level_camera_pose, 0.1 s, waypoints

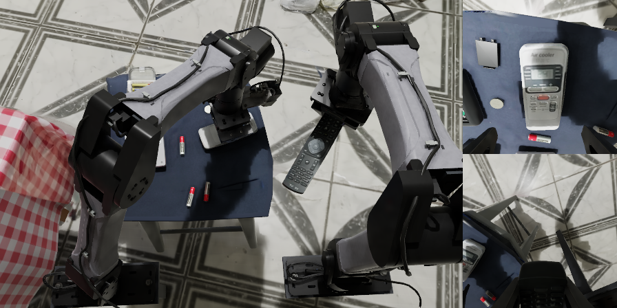R 191 678 337, 4 100 7, 85 0 -52, 42. L -24 761 367, -7 100 3, 36 6 -93, 86. Camera 814, -1 93 36, 100 1 0
R548670334504600507585500448042 L494690342493600503536506407086

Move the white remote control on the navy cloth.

R548669334505600507585500447022 L495690342494600505536507407086
